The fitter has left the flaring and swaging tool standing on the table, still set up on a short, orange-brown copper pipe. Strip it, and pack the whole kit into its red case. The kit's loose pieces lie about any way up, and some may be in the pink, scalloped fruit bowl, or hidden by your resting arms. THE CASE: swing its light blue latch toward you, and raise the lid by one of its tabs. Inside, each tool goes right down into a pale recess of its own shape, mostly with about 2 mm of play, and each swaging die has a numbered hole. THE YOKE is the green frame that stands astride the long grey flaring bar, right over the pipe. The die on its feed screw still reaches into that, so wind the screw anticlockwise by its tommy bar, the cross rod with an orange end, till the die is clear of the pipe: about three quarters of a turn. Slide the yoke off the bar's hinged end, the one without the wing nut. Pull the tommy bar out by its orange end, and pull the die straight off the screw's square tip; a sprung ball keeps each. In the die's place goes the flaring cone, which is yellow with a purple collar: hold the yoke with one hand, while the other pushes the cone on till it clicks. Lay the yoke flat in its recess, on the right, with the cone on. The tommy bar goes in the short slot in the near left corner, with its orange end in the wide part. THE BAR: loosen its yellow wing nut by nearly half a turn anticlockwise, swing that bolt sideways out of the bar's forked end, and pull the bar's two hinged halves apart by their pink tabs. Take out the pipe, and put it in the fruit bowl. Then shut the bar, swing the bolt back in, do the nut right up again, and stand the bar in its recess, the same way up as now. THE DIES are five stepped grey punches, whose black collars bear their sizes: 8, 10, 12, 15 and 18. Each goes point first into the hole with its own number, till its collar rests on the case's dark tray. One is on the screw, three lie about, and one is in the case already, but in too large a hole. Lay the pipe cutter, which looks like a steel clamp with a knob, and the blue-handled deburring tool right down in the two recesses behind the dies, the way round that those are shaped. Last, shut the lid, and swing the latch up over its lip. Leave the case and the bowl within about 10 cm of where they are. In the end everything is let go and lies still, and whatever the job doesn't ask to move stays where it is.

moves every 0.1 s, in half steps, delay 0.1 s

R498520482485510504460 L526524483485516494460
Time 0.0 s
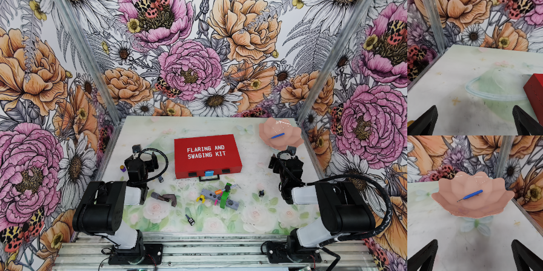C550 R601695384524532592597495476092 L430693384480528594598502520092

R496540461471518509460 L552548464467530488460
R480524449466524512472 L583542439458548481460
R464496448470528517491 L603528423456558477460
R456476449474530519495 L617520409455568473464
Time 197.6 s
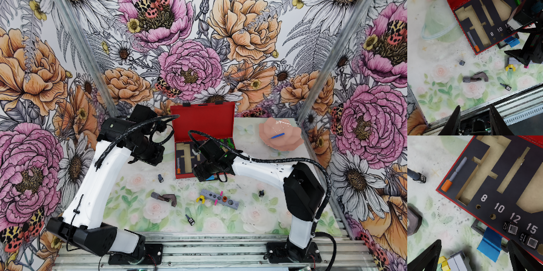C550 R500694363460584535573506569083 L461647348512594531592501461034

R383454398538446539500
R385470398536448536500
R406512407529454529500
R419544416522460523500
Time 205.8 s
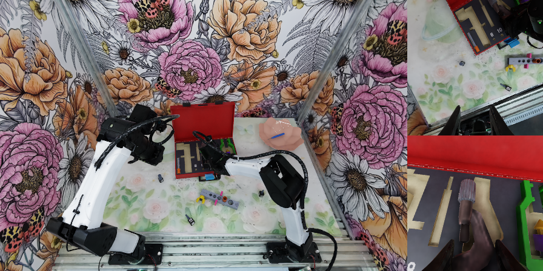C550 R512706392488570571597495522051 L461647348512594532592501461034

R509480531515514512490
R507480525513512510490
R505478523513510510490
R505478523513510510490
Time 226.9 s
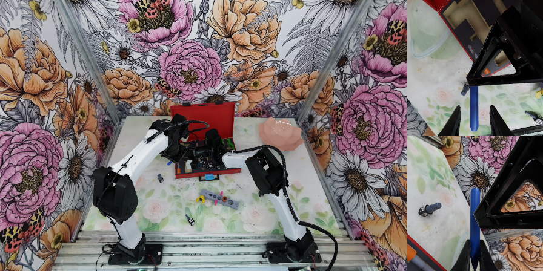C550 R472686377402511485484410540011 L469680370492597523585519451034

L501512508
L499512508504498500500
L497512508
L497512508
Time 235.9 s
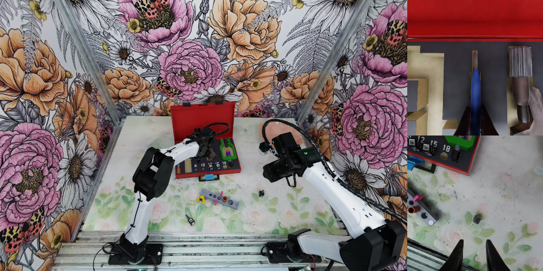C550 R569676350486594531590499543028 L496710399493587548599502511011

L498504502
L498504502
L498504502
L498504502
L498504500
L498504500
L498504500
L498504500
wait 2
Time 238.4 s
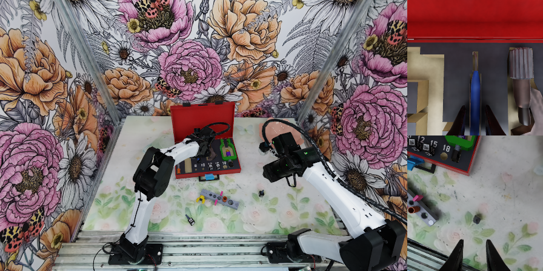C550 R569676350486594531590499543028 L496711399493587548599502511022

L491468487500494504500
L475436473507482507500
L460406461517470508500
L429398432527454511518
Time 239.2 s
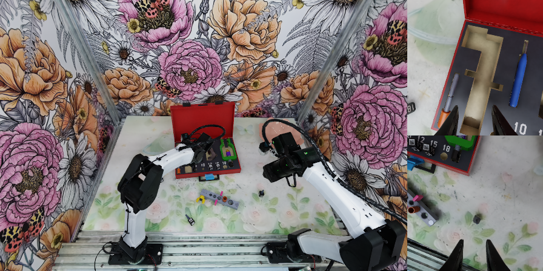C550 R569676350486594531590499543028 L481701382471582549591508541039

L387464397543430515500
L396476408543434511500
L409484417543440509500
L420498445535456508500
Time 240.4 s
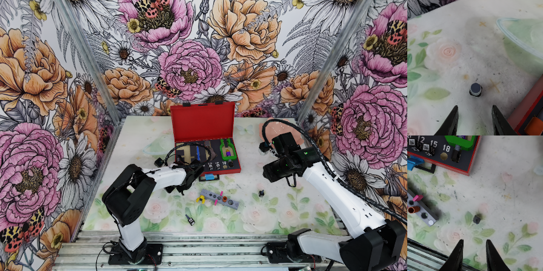C550 R569676350486594531590499543028 L456706359438566543559503580039

L496482502506500501500
L498490500
L498498498
hold
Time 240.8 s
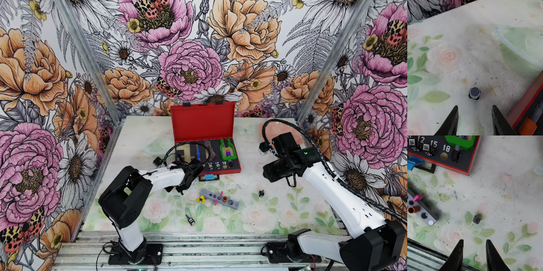C550 R569676350486594531590499543028 L456703360438564545559500581039

L498502496
hold
hold
hold
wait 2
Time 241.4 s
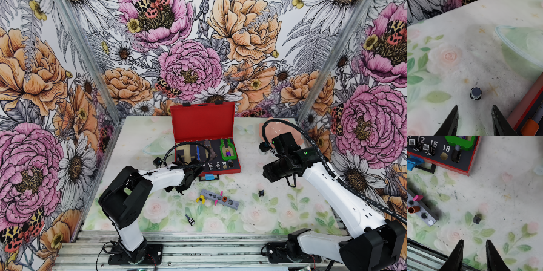C550 R569676350486594531590499543028 L455703360438564545559501581039

L493516507
L486528513
L484534516502502500500
L488534521
L493532523
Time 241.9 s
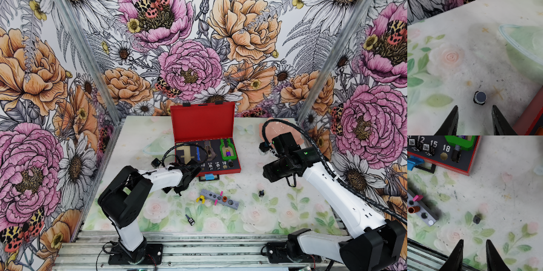C550 R569676350486594531590499543028 L453706360437564544559502581039

L495528524
L498524520
L498524516
L496524514
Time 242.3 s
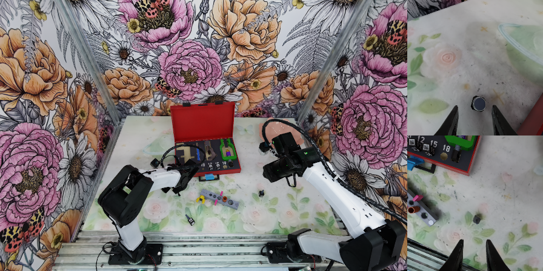C550 R569676350486594531590499543028 L452708362438564546559500580039

L492528513
L492528513
L494522513
L499518512
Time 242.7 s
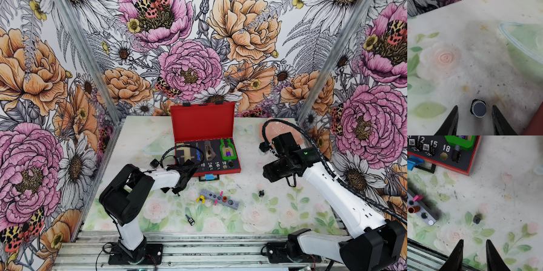C550 R569676350486594531590499543028 L451710362438564546559500580039

L501514508
L499514506
L499514506
L499514506
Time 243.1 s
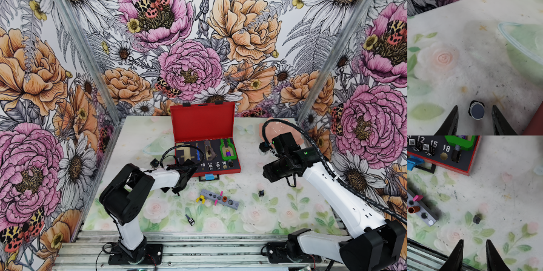C550 R569676350486594531590499543028 L451711363439564546560500580039

L500512504
L500506504
hold
hold
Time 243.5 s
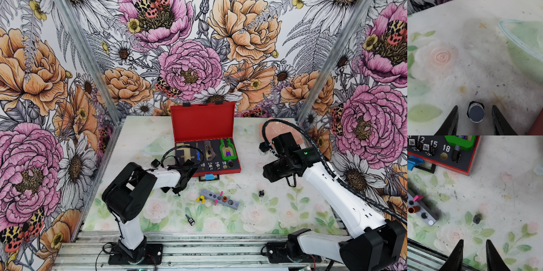C550 R569676350486594531590499543028 L451712364438564546560500580039

L500500500500498502461
L498500500500498502461
L500498500500498500483
L502498498500500500484
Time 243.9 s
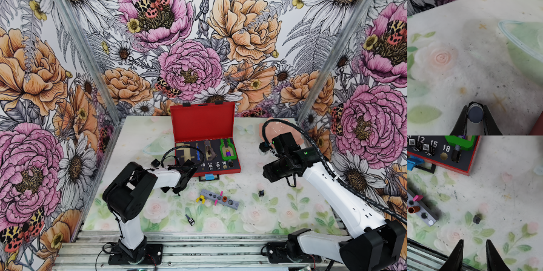C550 R569676350486594531590499543028 L450712364438563546560501580017

L502498498500500500484
hold
hold
hold
hold
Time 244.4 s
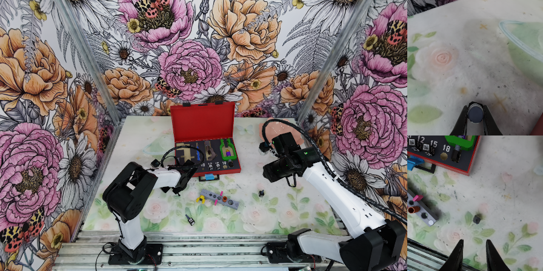C550 R569676350486594531590499543028 L450712363437563545559501580017

hold
hold
hold
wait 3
R467488524517478510512 L502492486489500495490
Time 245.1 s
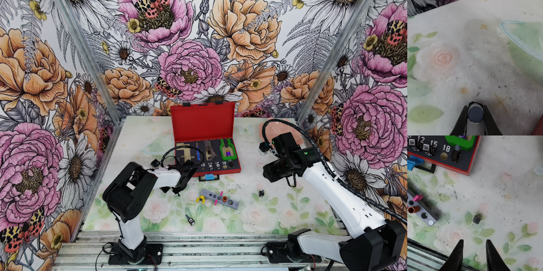C550 R569676350486594531590499543028 L450712363437563545559502580017

R432474547534458522512 L501484470477500493490
R400464563551434530506 L529448477472500467490
R379456569560416535500 L558414488471498440490
R369452570568406538500 L582388505471496414490
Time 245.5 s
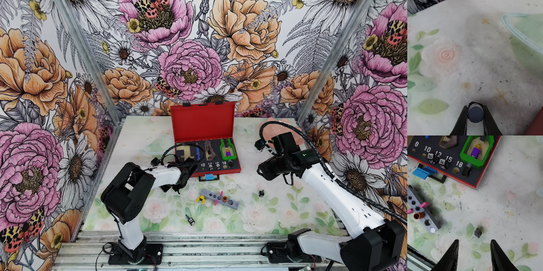C550 R563675355473588539581499558039 L453708362442571540559504580017

R367448569572402538500 L594384505467494402490
R368454567572400538500 L601396499461500397490
R370458566572400538500 L609402496458504393490
R372460560570400538500 L617412501460506389490
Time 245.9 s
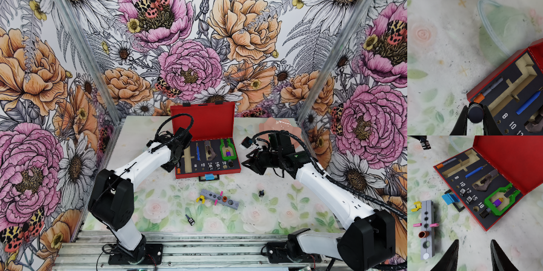C550 R546672365440568542549489586039 L465686371480592533551481584017

R377460556570402540500 L622426508463508387490
R380460563568410538500 L623452512463510385490
R383452573566420536500 L625460518465510383490
R394460550553438530500 L622468526469508382490
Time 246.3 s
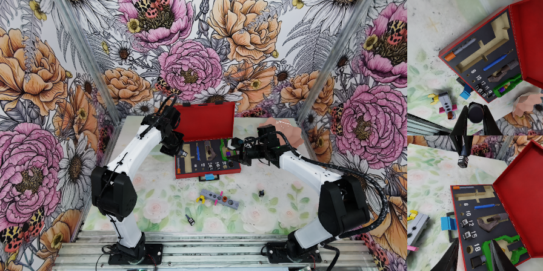C550 R529674376416548526513471595039 L479674376529594520538469587017

R403474523536456522500 L621466534475508380490
R432482496521470514500 L616468539479506383490
R458482495513480512500 L607478536479506387490
R482482502509488509500 L588494520475506403490
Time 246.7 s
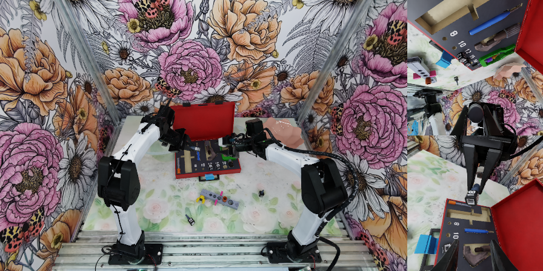C550 R517673380409538515497457590039 L493675381571570509520468593017

R486486502505492507500 L574502506473506418490
R490488503503492506500 L548488501484506442490
R491490505503494506500 L532472502497508459490
R494494503502494504500 L520462500503508472490
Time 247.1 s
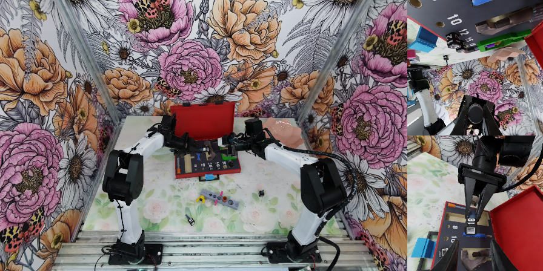C550 R516671381408535514496454589039 L501680383589546503508478597017

R494498501 L517468496504508478490
L513476493502508482490
L511480493502508484490
L507484491501508488490
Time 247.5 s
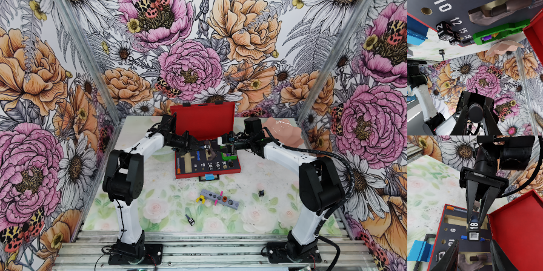C550 R515670381407533512495453588039 L503677384591541503507476597017

R502504498 L505490491499506490490
R502504498 L503496492499504494490
R502504498 L502498496
R500504498 L500500498
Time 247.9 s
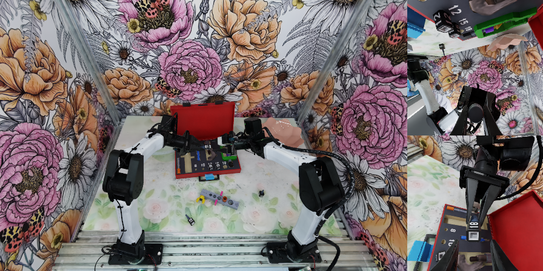C550 R515670381407533512495453588039 L504676383593536501509476597017

hold
hold
R488506501498502498500
R478508501
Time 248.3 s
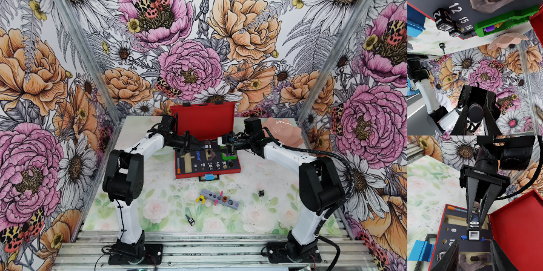C550 R515670381407534512495454589039 L504676383593536500509476597017

R472510503498504496500
R469508505500506496500
R473502509502508496500
R479500512502508498500
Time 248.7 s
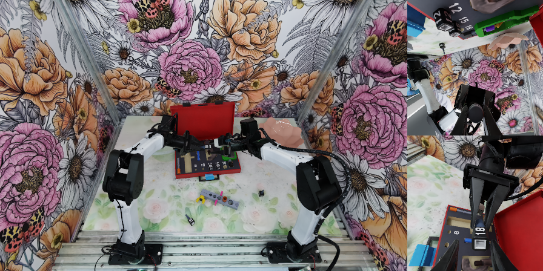C550 R511672380407536510493456589039 L504676383593536500509476597017

R480500514502508498500
R478500514502508498500
R478500514502506498500
R483496512504506500500
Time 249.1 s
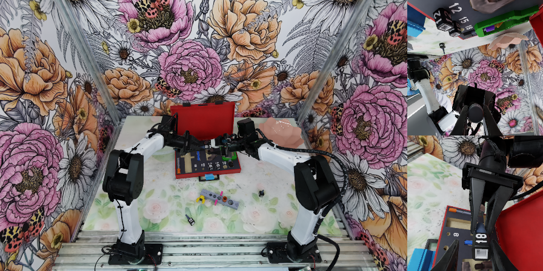C550 R509673380408537511493456590039 L504676383593536500509476597017

R488494513504506500500
R493494511504506500500
R495496509
R495496509
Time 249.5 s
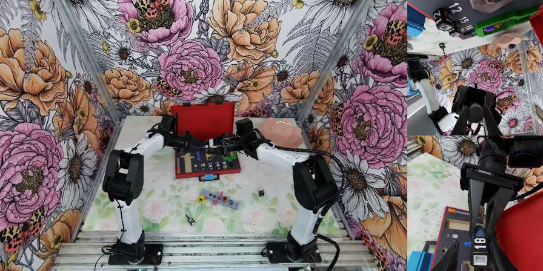C550 R508674380408537512494456590039 L504676383593536500509476597017

R493496507
R495496507
R495498506
R500498504
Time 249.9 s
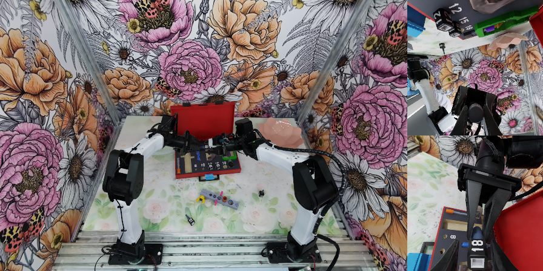C550 R507673381408537514495455589039 L504676383593536500509476597017

hold
hold
R500498500500500500461
R500500500500500500461
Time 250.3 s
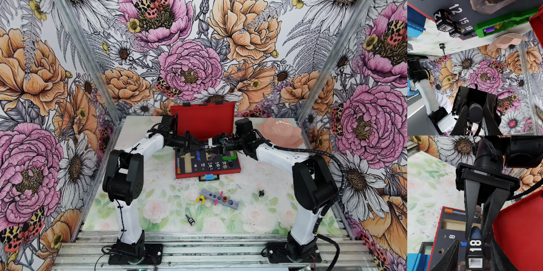C550 R507673381408537515496455589030 L504676383593536500509476597017

R500500498500498500481
R500500498500498500481
R500500498500498500481
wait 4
L500498500500500500518
L500500500500500500518
L500498500500500500515
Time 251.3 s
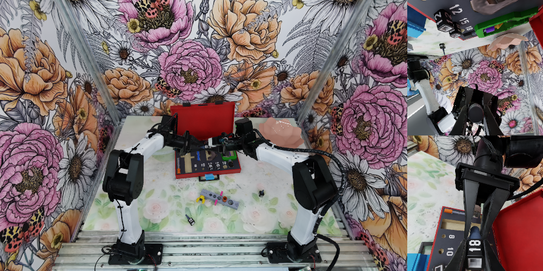C550 R507673382408537515496455589021 L504676383593536500509476597026

hold
hold
hold
L501502494498502502500
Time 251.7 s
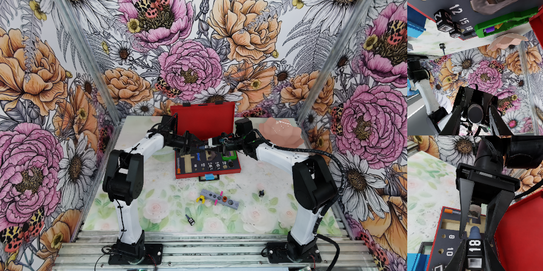C550 R507673381408537514495454589021 L504676383593536500509476597033

L499502488496502502500
L480500484496504504500
L458496481496504504500
R504510498494502495490 L438490479505510511500
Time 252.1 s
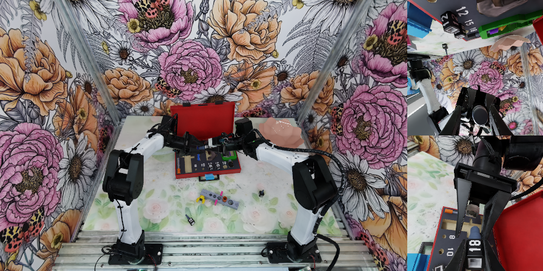C550 R507673381408537514495455589021 L503677381593538499510478597033

R508520499493506491490 L422484481516514516500
R521532496486510478490 L427490470535532528500
R533542496482516466490 L435508456548548540500
R549542495476522449490 L440520441557562551500
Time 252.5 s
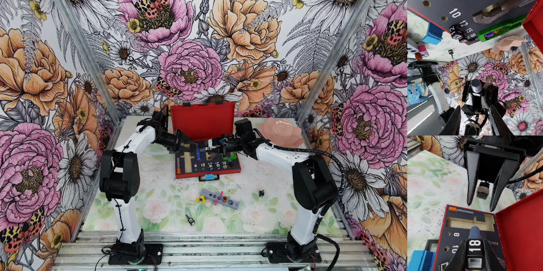C550 R508676380410542513494459591021 L492673381589546498519467593033

R563540493473528437490 L437526432564572558500
R576540486470530424490 L433524430567576562500
R587548478466532414490 L427518433573578563500
R594556470460532407490 L427502433577580563500
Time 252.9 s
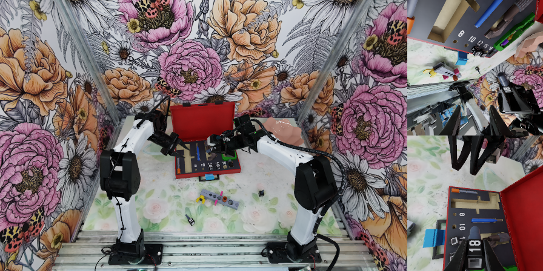C550 R514677381426565517496471596021 L483677374572569490555452568033

R602564467455534400490 L427490433581580564500
R600566471457534402490 L429490438579578565500
R597556475458536405490 L428496445579576567500
R576560484467532420490 L427498455579576567500
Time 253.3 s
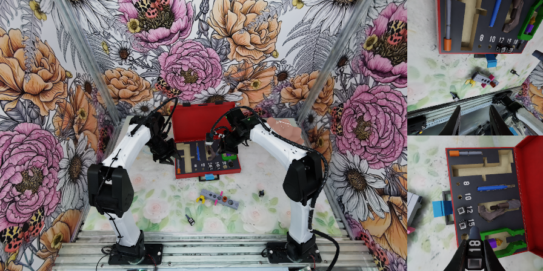C550 R523681382460591513501486599021 L474677362545589498587456523033

R557564492475530433490 L426496463581574568500
R547572479480522449490 L433496456576570561500
R538572470482514462490 L441494449570566554500
R529552471489510475490 L459492473550546538500
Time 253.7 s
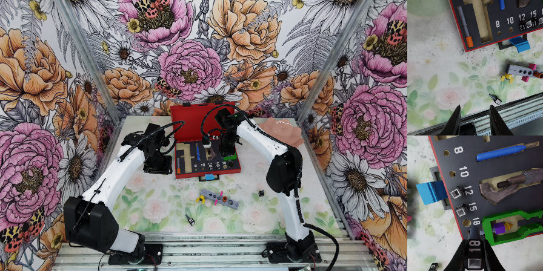C550 R527690383486599506510496599021 L465678350521596517596483478033

R523542478492506481490 L475488503534526524500
R515528488496506485490 L487490525521512514500
R513520491497504488490 L493496523513506510500
R511516493497502490490 L496498516509504505500
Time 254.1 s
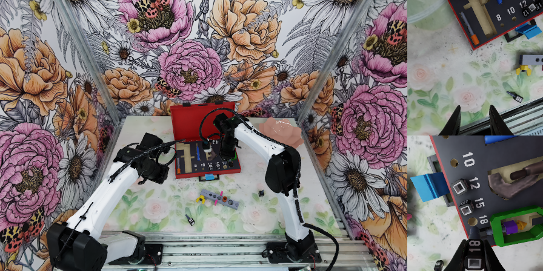C550 R529694381492600503512498599021 L461677347514595529593498463033

R511516491497502490490 L497498512506504505500
R511516491497502490490 L499500510
R511514491497502490490 L499498506
R511514491497502492490 L500498504
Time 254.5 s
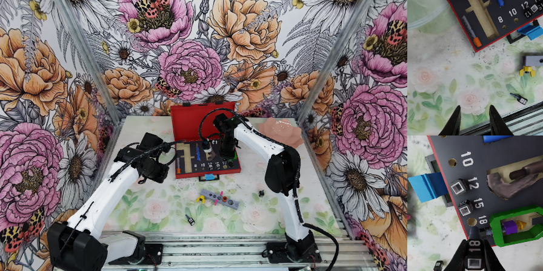C550 R529695381493600503513498599021 L461677348512594531592501461033

R511512491497502494490
R509508493
R504500496
hold
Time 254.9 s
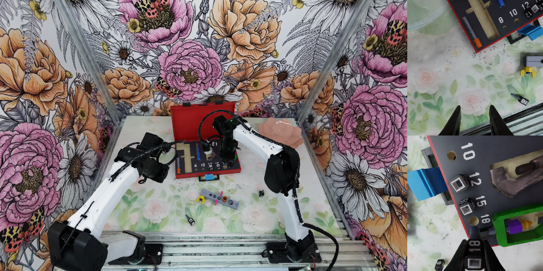C550 R530697380496600502513499599021 L461677348512594531592501461033

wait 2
R502504500500498504490
R502510500501498508490
R502510500501498510490
R495502506504498515490
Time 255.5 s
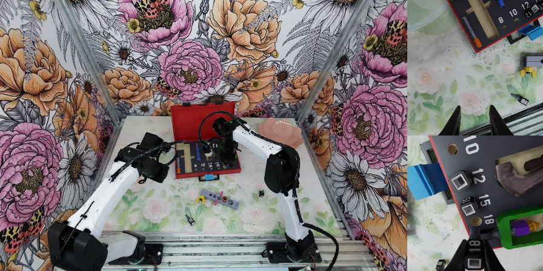C550 R531700378498600499513501599021 L461677348512594531592501461033

R487488511510498521490
R487490511509498523490
R485490512508496521490
R485490512506496517490
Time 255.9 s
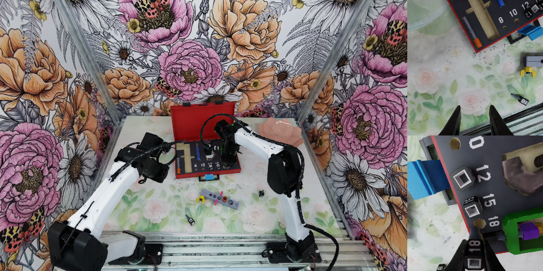C550 R532702377495600499514501599021 L461677348512594531592501461033

R485490512507496513490
R487490511507496513490
R487490511507496513490
R487490511507496511490
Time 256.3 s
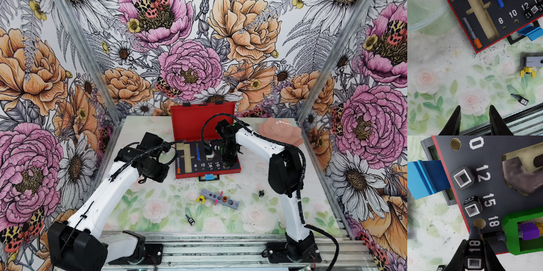C550 R532702377493600499514502599021 L461677348512594532592501461033

R485490510505496511490
R489490509505498509490
R495490506
R502492498
